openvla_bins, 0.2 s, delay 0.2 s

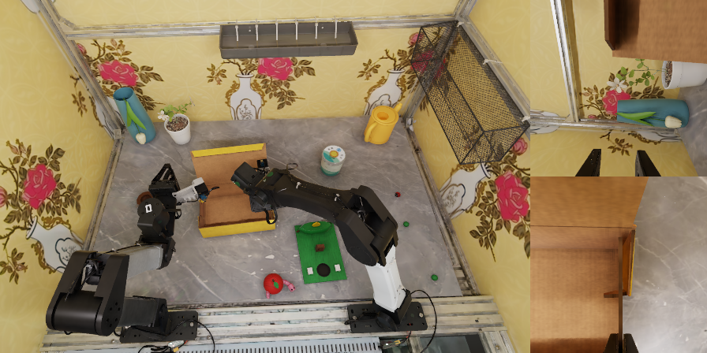R 12 74 958, 5 14 99, 99 -16 -3, 2. L -276 -17 874, -8 -85 53, 0 53 85, 23. Camera 919, -2 -55 -84

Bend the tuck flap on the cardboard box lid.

134 113 138 128 124 123 0 128 128 128 128 128 128 70
